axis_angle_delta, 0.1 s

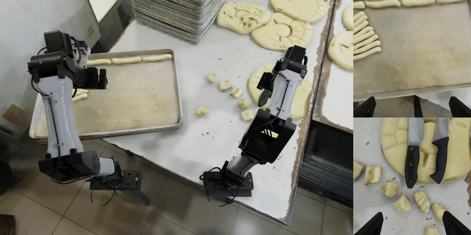R 327 -405 193, 35 -19 -92, -47 -88 0, 77. L 274 274 316, 47 0 -88, 1 -100 1, 94. Camera -174 -36 925, 46 2 -89, 1 -100 -1

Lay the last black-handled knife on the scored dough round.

right position: 0.0 0.0 0.4; rotation: -0.30 -0.84 -0.45 0.7; gripper: 7.7
left position: 0.0 0.0 0.0; gripper: 9.5
